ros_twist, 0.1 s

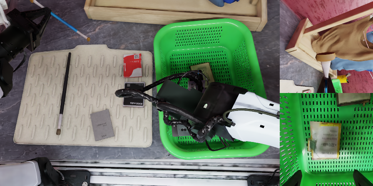R 159 -74 70, 18 -2 -98, 7 -100 4, 83. L 407 305 200, 84 -50 -19, -3 -41 91, 5. Camera 7 11 705, 34 9 -94, 3 -100 -8

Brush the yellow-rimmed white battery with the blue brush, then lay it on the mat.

right_twist: {linear: {x: 0.003, y: 0.001, z: 0.007}, angular: {x: 0.04, y: -0.01, z: 0.00}}
right_gripper: {position: 0.083}
left_twist: {linear: {x: 0.000, y: 0.000, z: 0.000}, angular: {x: 0.00, y: 0.00, z: 0.00}}
left_gripper: {position: 0.000}
